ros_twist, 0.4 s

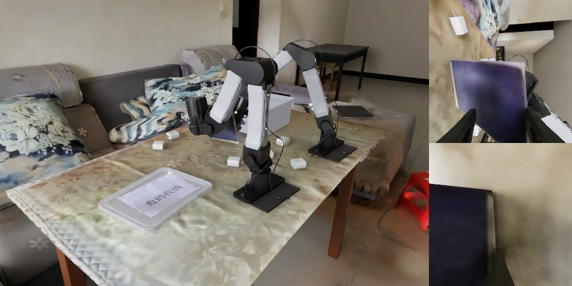R 359 -9 14, 24 27 -93, 24 -95 -22, 0. L 334 127 154, 52 -85 -9, 0 -11 99, 63. Camera -533 988 553, 64 -66 -39, -71 -70 0

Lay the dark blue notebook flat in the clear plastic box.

right_twist: {linear: {x: 0.000, y: -0.001, z: 0.000}, angular: {x: -0.01, y: 0.00, z: -0.02}}
right_gripper: {position: 0.000}
left_twist: {linear: {x: 0.002, y: 0.016, z: 0.031}, angular: {x: 0.00, y: -0.02, z: 0.00}}
left_gripper: {position: 0.064}
